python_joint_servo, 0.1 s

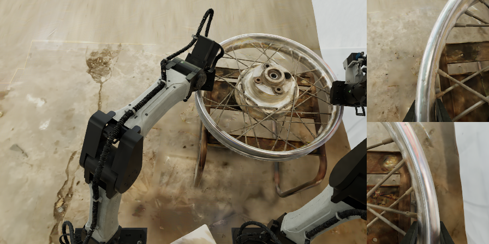R joints -33 110 91 -44 -7 -23, 409 -465 433, 46 -14 -88, -16 -98 8, 24. L joints -32 121 104 -37 -10 -17, 481 -37 433, 58 -16 -80, -21 -98 4, 21. Camera 14 13 1059, 44 0 -90, 0 -100 -1
right.servo_j([-0.570, 1.911, 1.588, -0.760, -0.123, -0.394])
right.gripper.move(0.024)
left.servo_j([-0.560, 2.118, 1.815, -0.643, -0.172, -0.304])
left.gripper.move(0.021)

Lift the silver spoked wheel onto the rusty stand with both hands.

right.servo_j([-0.573, 1.911, 1.601, -0.728, -0.175, -0.400])
right.gripper.move(0.038)
left.servo_j([-0.570, 2.117, 1.816, -0.634, -0.229, -0.310])
left.gripper.move(0.038)
